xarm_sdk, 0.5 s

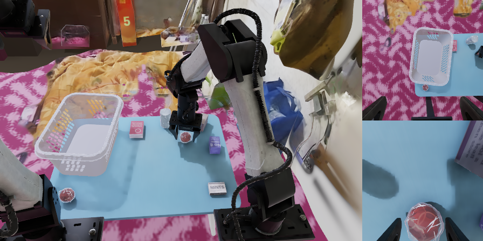R 363 -96 25, -3 -2 -100, -26 -97 2, 56. L 278 270 414, 45 -1 -89, -3 -100 0, 94. Camera -249 0 666, 73 -9 -67, -9 -100 4
right.set_servo_cartesian([362.8, -96.5, 25.2, 178.7, 1.5, -15.0])
right.set_gripper_position(507)
left.set_servo_cartesian([277.8, 270.0, 414.2, -179.9, -27.1, -1.7])
left.set_gripper_position(850)

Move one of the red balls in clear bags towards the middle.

right.set_servo_cartesian([364.4, -96.8, 18.7, 179.2, 0.6, -15.1])
right.set_gripper_position(416)
